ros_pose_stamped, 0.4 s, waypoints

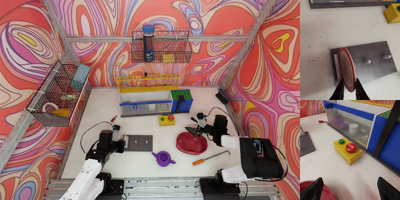R 329 -190 114, 55 76 -33, 81 -59 -1, 82. L 225 226 83, 59 -34 -74, -24 -94 24, 19. Camera -118 65 891, 64 -1 -77, -1 -100 0
right_pose: {position: {x: 0.3291, y: -0.1902, z: 0.1136}, orientation: {x: -0.730, y: -0.367, z: -0.512, w: 0.265}}
right_gripper: {position: 0.0820}
left_pose: {position: {x: 0.2252, y: 0.2259, z: 0.0833}, orientation: {x: 0.929, y: -0.072, z: 0.328, w: 0.156}}
left_gripper: {position: 0.0195}

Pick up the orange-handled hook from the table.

right_pose: {position: {x: 0.3086, y: -0.1970, z: 0.1101}, orientation: {x: -0.733, y: -0.421, z: -0.478, w: 0.240}}
right_gripper: {position: 0.0824}
left_pose: {position: {x: 0.2125, y: 0.2294, z: 0.0957}, orientation: {x: 0.930, y: -0.071, z: 0.324, w: 0.155}}
left_gripper: {position: 0.0204}
